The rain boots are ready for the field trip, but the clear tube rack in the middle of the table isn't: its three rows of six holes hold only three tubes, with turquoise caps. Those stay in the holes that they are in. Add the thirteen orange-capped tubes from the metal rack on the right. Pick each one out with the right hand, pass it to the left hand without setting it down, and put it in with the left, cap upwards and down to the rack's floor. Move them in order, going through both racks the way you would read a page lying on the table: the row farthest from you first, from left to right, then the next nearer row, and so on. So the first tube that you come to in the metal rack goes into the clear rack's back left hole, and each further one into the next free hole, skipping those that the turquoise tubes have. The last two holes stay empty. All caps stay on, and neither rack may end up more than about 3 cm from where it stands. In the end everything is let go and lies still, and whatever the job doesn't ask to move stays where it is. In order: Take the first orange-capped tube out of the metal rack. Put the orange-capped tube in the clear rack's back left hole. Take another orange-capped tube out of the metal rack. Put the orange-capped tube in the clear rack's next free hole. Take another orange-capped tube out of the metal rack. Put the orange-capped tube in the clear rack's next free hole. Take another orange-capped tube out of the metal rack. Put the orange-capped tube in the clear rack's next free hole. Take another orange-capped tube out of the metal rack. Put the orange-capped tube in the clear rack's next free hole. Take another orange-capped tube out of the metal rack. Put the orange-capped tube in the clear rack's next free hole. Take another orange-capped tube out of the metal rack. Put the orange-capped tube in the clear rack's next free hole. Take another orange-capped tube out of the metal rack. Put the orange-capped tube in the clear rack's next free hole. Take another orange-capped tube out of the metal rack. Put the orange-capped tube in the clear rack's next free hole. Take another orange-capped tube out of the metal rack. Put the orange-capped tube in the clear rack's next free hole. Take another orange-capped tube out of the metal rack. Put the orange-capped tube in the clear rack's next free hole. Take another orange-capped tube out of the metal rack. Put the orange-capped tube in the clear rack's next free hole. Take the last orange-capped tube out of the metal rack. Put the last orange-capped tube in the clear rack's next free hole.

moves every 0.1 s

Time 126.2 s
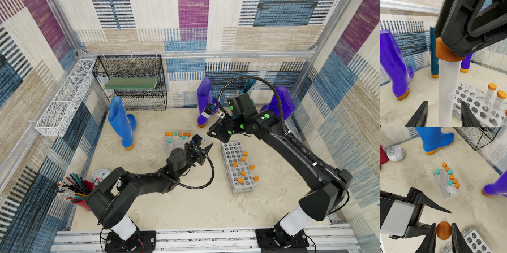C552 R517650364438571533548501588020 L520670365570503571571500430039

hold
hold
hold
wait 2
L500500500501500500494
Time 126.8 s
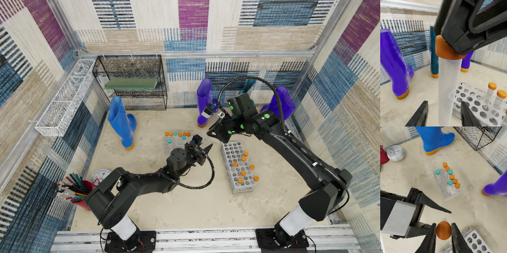C552 R517650364438571533548501588020 L520670365570504571571500430038

L500500500501500500494
L500500500501500500488
L500500500501500499488
L500500500500500499488
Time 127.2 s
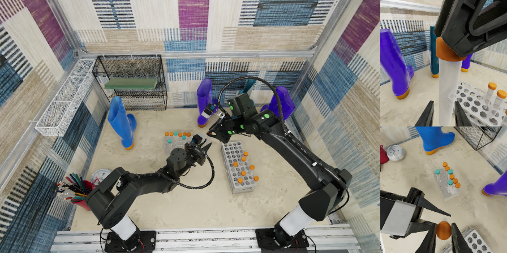C552 R517650364438571533548501588020 L520670365570504571571500430023

L500500500500500499488
L500501500500500500488
L500501500500499500491
L500501500500499500492
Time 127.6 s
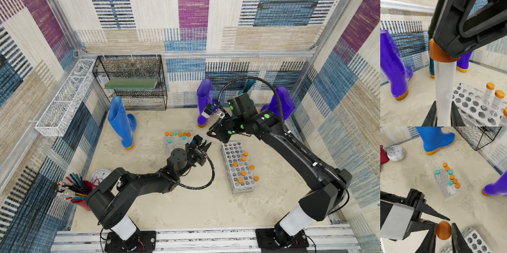C552 R517650364438571533548501588020 L520670365571503570570500429014

L499501501500499500495
L498501502500499500495
L499501501500499500504
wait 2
L499501501
L499501501
L499502501
L499502501
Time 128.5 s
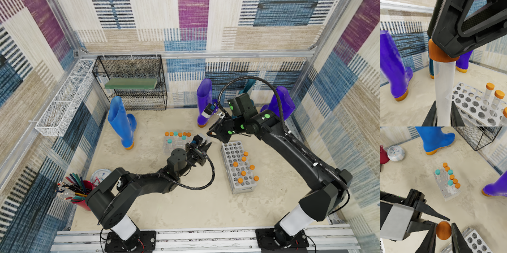C552 R517650364438571533548501588020 L520670365571503570570501429014

L499502501
L498502501
L498502501
L498502501
L499502501
L499502501
R499499501501500500515 L499501501
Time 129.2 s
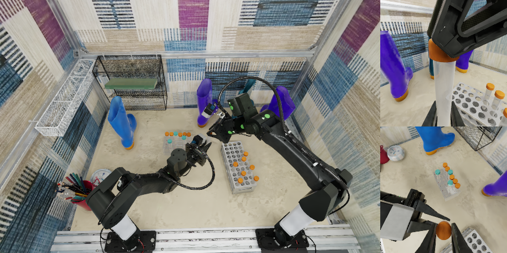C552 R517650364438571533548501588022 L520670365571503570570501429014

R498497502502500501515 L498501501
R497494504505500507511 L499502500
R495492507509500512500 L502501498
R495492506512500519500 L503501497
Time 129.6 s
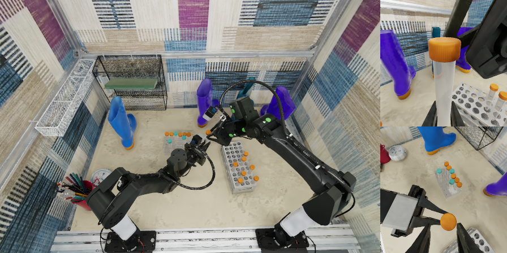C552 R517652362436569534548501588034 L519670366569503572572500431014

R494488509516500525500 L503500497
R493487511518500528500 L503500498
R491484513521500530500 L502500498
R489484514520500527500 L502500498
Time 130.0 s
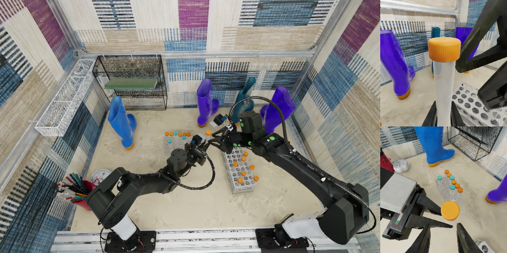C552 R519657361424552540548503587034 L520670366569503572572500431014

R489486514518500524500 L502500498
R489486514515500519500
R491489512512500515500
R493491510509500510500
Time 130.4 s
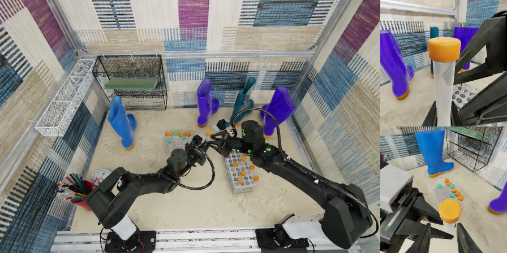C552 R517660362418537544548502588034 L520670365570503571571500430014

R495494509506500506500
R497494508505501504500
R497496508504501503500
R498497507503501503500
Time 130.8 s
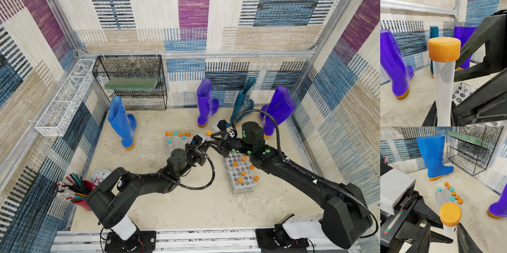C552 R517660362417534545548501588034 L520670365570503571571500430014

R498497507502501503500
R498497507502501502500
R498497507502501502500
R498498507
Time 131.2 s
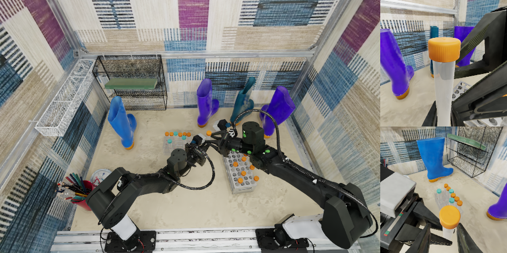C552 R516659363417532545548500588034 L520671365570504571571500430014

R499500506
R499501504
R500500502
hold
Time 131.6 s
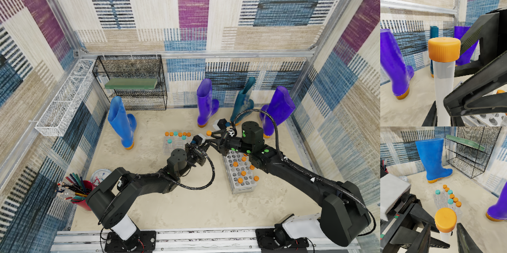C552 R516659364417531546548500588034 L520671365570504571571500430014

hold
R500499500500500500494
R500499500500500500494
R500499500500500500488
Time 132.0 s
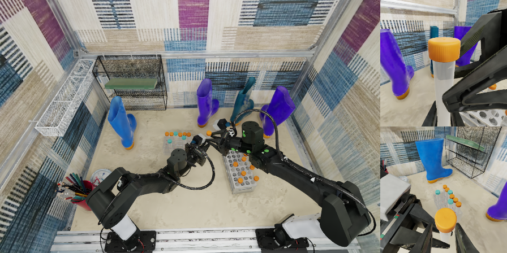C552 R516659364417531546548500588027 L520671365570504571571500430014

R500499500500500500488
R500500500500500500488
R500499500500500500489
R499499499500499500491
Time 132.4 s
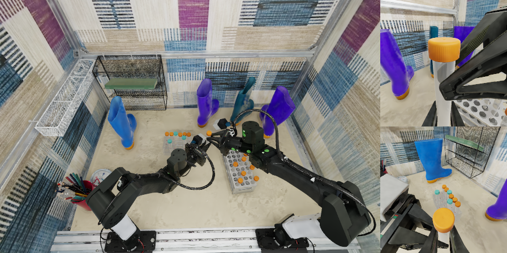C552 R517659364417531546549500587014 L520671365570504571571500430014

R499500499500499500492
R499500499500499500495
R499499499500499500495
R499499499500499500504
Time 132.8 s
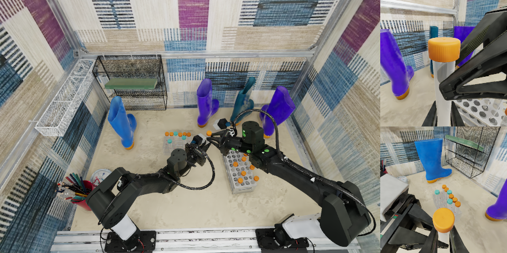C552 R517659364417531546549500587014 L520671365570504571571500430014

hold
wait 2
R499500499500499500506 L500499500500500499517
L500499500500500499517
L491508491497500502512
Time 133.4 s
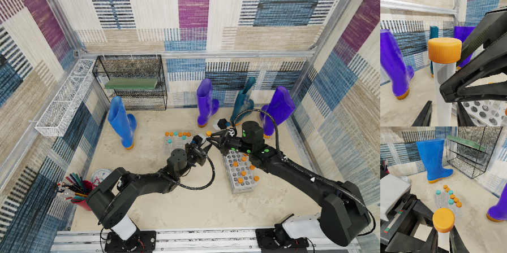C552 R516659364416531545548500588014 L520670365570504571571500430030

L483515482495500504500
L478501477488500510500
L479484478482500516500
L486467486477500521500
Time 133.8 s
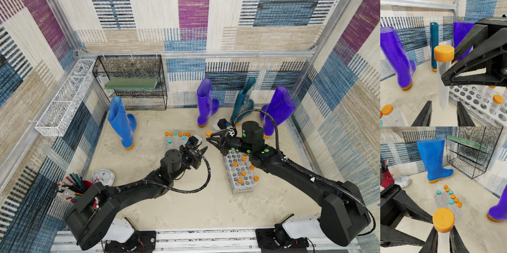C552 R516659364416531545547501588014 L514662359570511571571500430030

L492466492472499525500
L502489501468499529500
L507514505465500532500
L510535510472500525500
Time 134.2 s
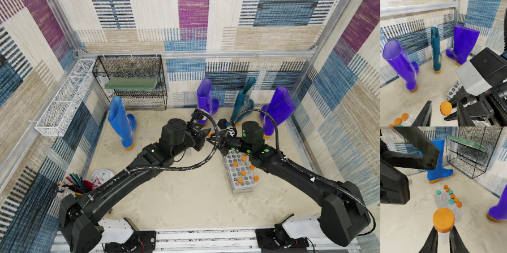C552 R516659364416531545547500588014 L516640362567532567571499430030

L512542510481500517500
L507543505487500512500
L507527505492500507500
L506512504497500503500
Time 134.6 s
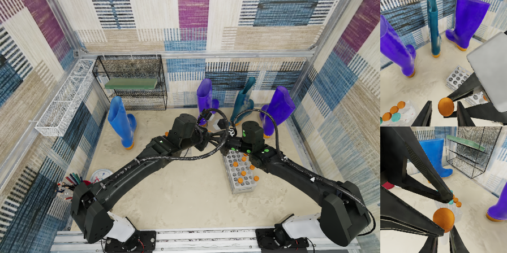C552 R516659364417531546548500588014 L518650364562548562571499430030

L504504503
L504504502
L504504502
L504504502
L504504503
L504504503
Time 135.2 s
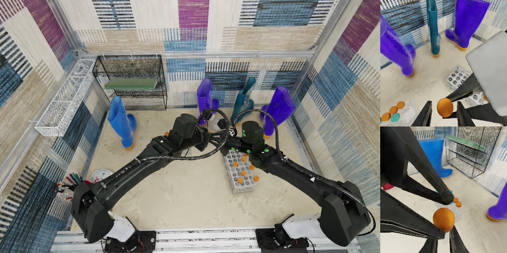C552 R516659364417531546548500588014 L518651364562549562571499430030

L503502503
L501500502
L500498501
hold
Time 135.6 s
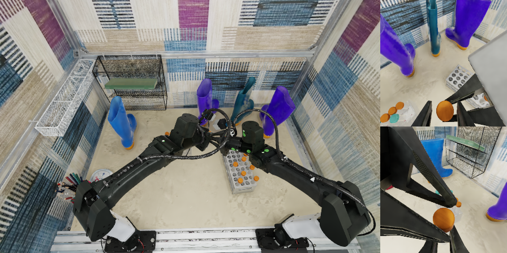C552 R516659364417531546548500588014 L519651364561550561571499430030

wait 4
R500500500500500500504 L500500500500500500494
L500499500500500500494
L500500500500500500488
L500500500500500500488
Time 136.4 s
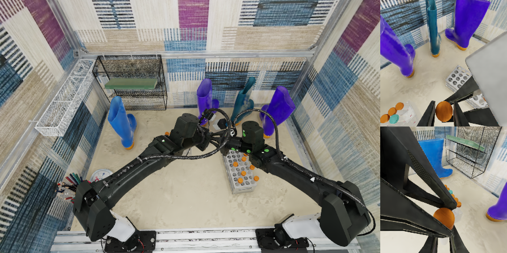C552 R516659364417531546548500588014 L519651364562549561571499429021

L499501500499499501488
L499501500499499500489
L499500500499499500494
L499501501500499500494
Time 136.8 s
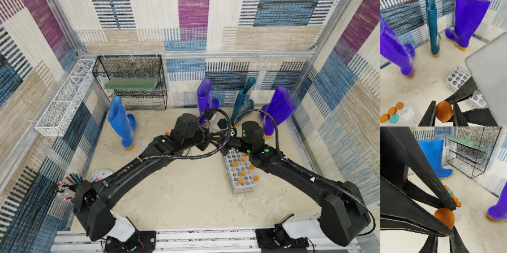C552 R516659364417531546548500588014 L519651364562549561571499430020

L499501500500499500494
L499500501500499500504
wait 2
R500500500500500500514
R500500500500500500513
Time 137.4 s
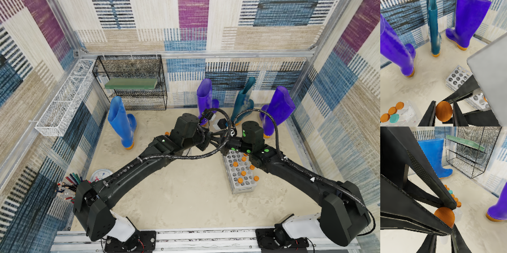C552 R516659364417531546548500588022 L519651364561549562572499430020

R510500495500500500509 L489500505
R520501490 L480501509
R542508487 L460501517
R558514482500498499500 L444502522500503500500
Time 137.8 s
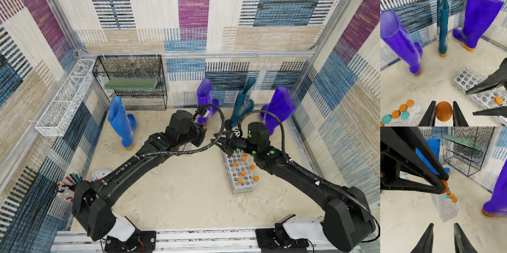C552 R525660364418531548551500586026 L511651371557550565575499434020

R568523484500496499500 L433502522501505500500
R569529485500492499500 L432502518501508500500
R567536484499489500500 L435503515500511500500
R564538482499487500500 L437505514500512500500
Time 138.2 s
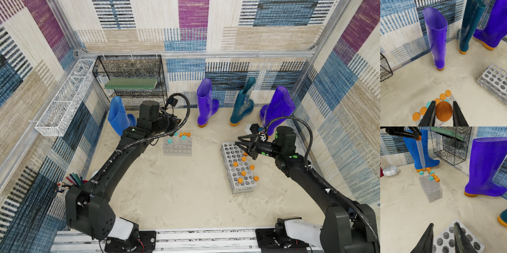C552 R552667365421533552554498584026 L483651383554549568579499439020

R550537479499486501500 L451508510500513500500
R537536477498486503500 L464512509500513499500
R520526477499488504500 L483514502500513499500
R510515480501489504500 L492513499500512499500
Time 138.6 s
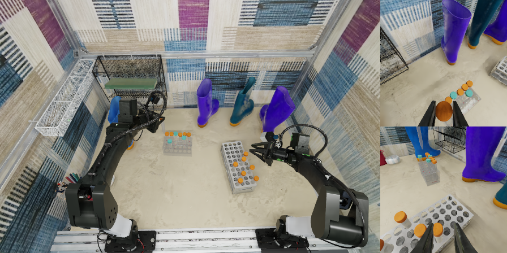C552 R567679362418535546549500587026 L468655389556550567577499436020

R502504485502492504500 L501506495501510499500
R498499488501494503500 L505504494500509498500
R496497490500495504500 L505503494500507498500
R496496492499496504500 L505503494500506498500
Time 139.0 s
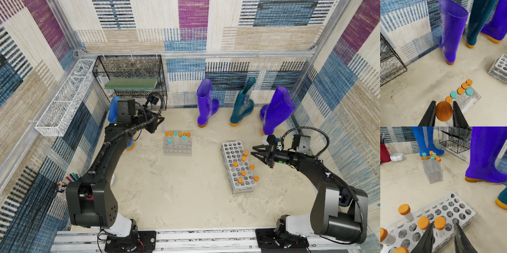C552 R568680360417534544546498589026 L468655389558549565575499434020

R496496493499497504500 L504504495499506499500
R497497494498498504500 L503504495499505499500
R498498495498498503500 L503504496499504499500
R498499496 L502503497499503499500
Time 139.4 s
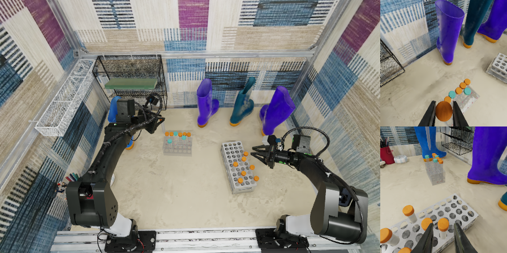C552 R567679359415532542544499590026 L468655388561548563572499431020

R499500498 L501503497
L500504498
L500504499
L500504500
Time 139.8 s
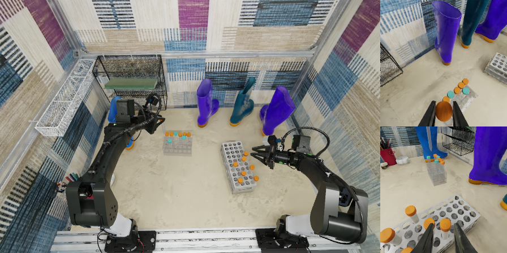C552 R567679359414531541543501590026 L469655387562548562571498430020

L500503500
hold
hold
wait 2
R501509502502500499500 L500511502502499500509
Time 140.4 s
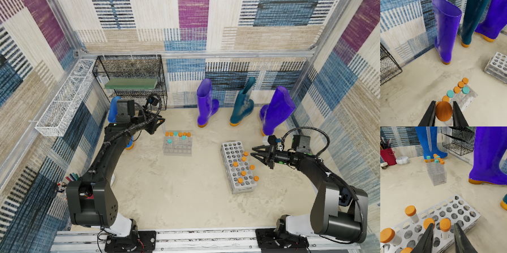C552 R567679359414531541543501590026 L469656387562549561571498430020

R501519504504500499500 L500522505504499500500
R501529503504500499500 L500531505503499500500
R500535500 L500526507505499500500
R500533499 L500518509506499500500
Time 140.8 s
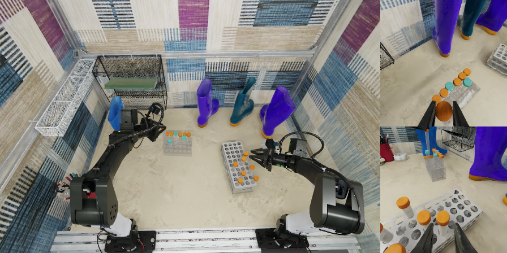C552 R567687360414531541543500590026 L469669386562551560571495430020

R500529499502501499500 L500514508506499500500
R499525499 L500510508506499500500
R499522499501501500500 L500509508506499500500
R497515501 L500516506504499500500
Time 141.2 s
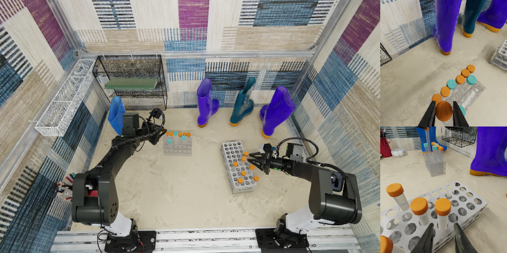C552 R567695360415531542544499590026 L469675387562549561571497430020

R495511502499501500500 L500518506504499500500
R495506501 L500511506504499500500
R492505501 L500509505503499500500
R491507500 L500507506504499500500
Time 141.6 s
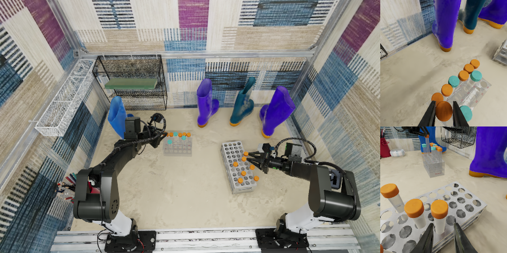C552 R566695361414530542543497590026 L469681387562549561571497430020

R491508500497502499500 L500507505504499500500
R493509499497502499500 L500507505
R495508499497502499500 L500504505503499500500
R496508499497502499500 L500503505
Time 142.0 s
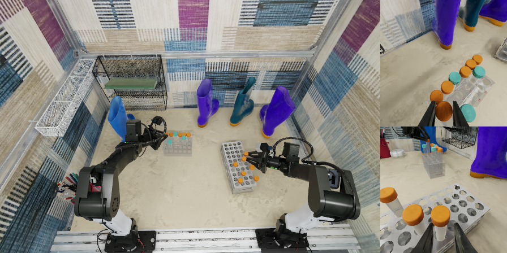C552 R564695362414530542543498590026 L469685386562549561571497430020

R495508498497501499500 L500503504502499500500
R494509497497501499500 L500504504
R495509497497501499500 L500503504
R496509497497501499500 L500501504
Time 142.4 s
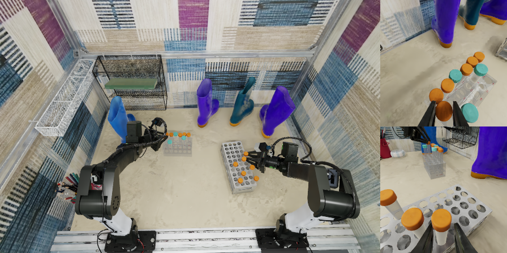C552 R563695362414530541543498590026 L469688386562549561571497430020

R498509497497502499500 L500499504
R498508496497502499500 L500497504
R498508496498501499500 L500497504
R498507497 L500497504
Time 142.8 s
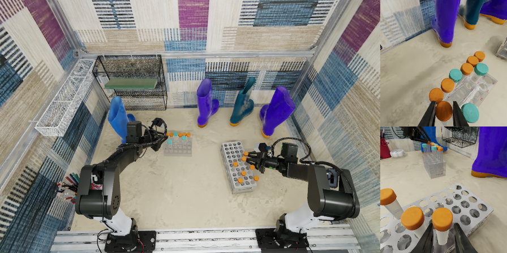C552 R563696361414530541543499590026 L469688386562549561571497430020

R499505498 L500497504
R500504499 L500498503
R500503499 L500498502
L500499502
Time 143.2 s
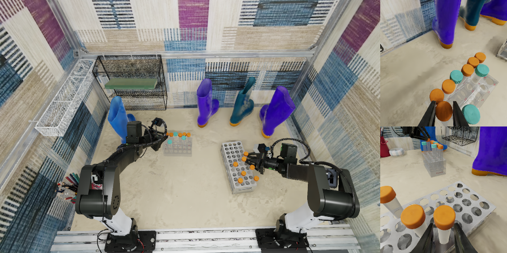C552 R562697361415531542544500590026 L469687387562548562571498430020

L500499502
hold
hold
hold
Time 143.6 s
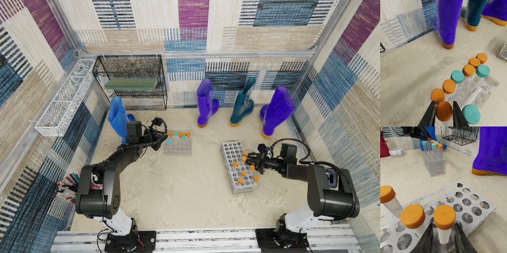C552 R562697361415531542544500590026 L469687387561548562572498431020

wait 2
L499499499
L499500497
L499500497
L500500497
L501498498
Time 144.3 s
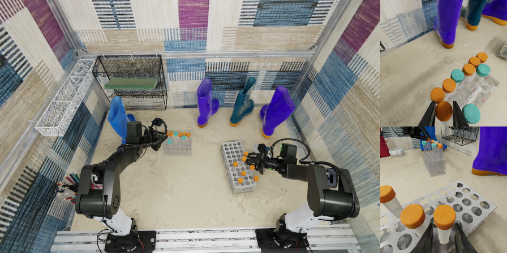C552 R562697361415531542544500590026 L468688387561548562572498431020

L501498498
L500498498
L500498498
L500498498
L500498498
L500498498
L500498498
L500498498
L500498499
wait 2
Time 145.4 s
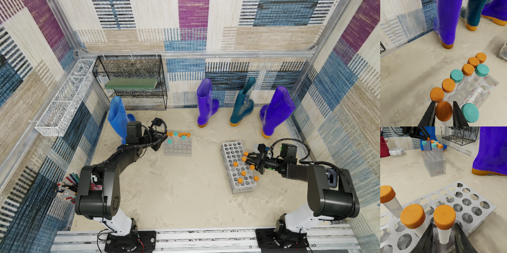C552 R562697361415531542544500590026 L468687387561548563572498431020

hold
hold
hold
R500500500499500500494 L501500500499501500514
R500500500500500500494 L501500500499501500511
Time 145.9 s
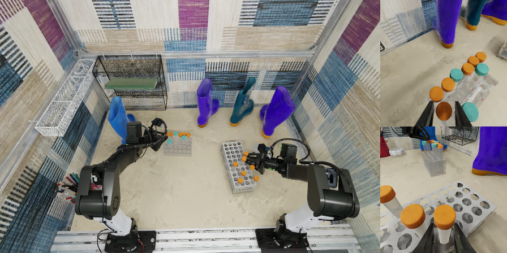C552 R562697361415531542544500590023 L468688386561549562572498431028

R500500500499500500488 L501498499499501500506
R500500500499500500488 L501495500
R499493499498500500490 L499481499500500500500
R499485499498500500492 L498466497500500500500
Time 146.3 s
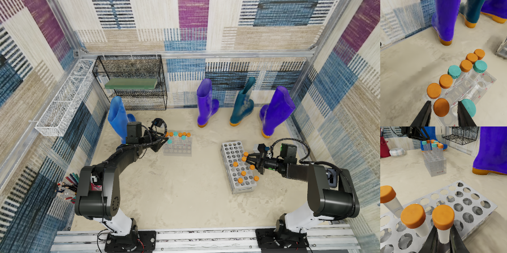C552 R562697361414532541544502590014 L468687385561551560572496431031

R499468499498500500495 L508450491
R498452500499500500495 L517444483501499500500
R499438500500501500504 L531453474
R499434499 L541464469497497501500
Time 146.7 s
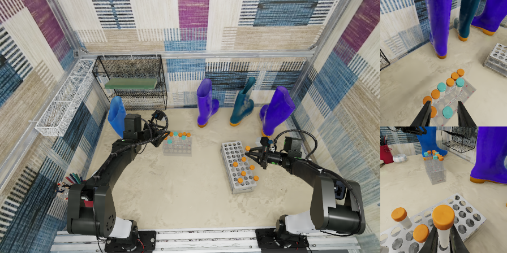C552 R562683362414531541543500590014 L475668380563547562570500429031

R500431499497503500500 L543472469495496501500
R500428500496504500500 L540474471495494501500
R483438501497506500500 L537471473496492501500
R465449502498507499500 L537469474497492501500
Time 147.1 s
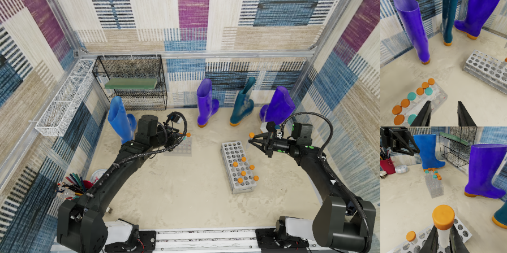C552 R558661362415530542544498590014 L492658367564549559568499427031

R445474502498507500500 L537467474498492501500
R440486509500509500500 L536466475498491501500
R438494514502511501500 L533471480498492501500
R438498516502512502500 L531475485499492501500
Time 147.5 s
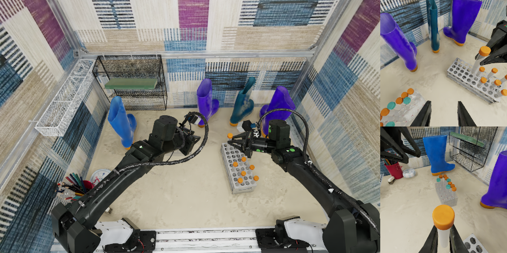C552 R535658359413533538540501592014 L507646356566548558567499426031

R447499518503512502500 L523489498499492501500
R457498520503512502500 L518502508498492501500
R473493519504511502500 L513512516498493502500
R482487517506509503500 L512512519499494501500
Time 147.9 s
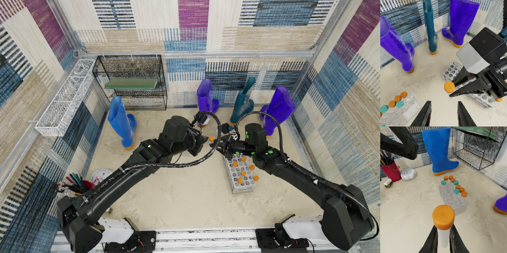C552 R519664360415537539543504590014 L513646355563550559569499427031

R493481516507508504500 L513508521500495500500
R497478515508507504500 L515505522502496498500
R500478513508506504500 L516502522503497497500
R500479511507505504500 L516501521503497497500
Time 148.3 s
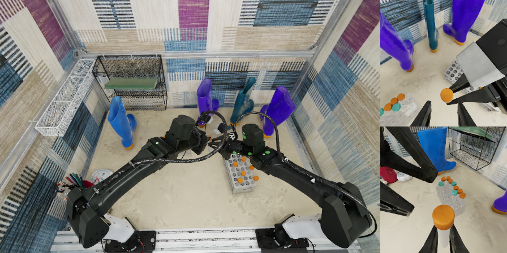C552 R518664361417536542546504589014 L516650359562553559569499428031

R500479510507504504500 L514500519503497497500
R500480510507503504500 L513498517503497497500
R500482508506503503500 L510496514503497497500
R500486505504502502500 L508494512503497497500
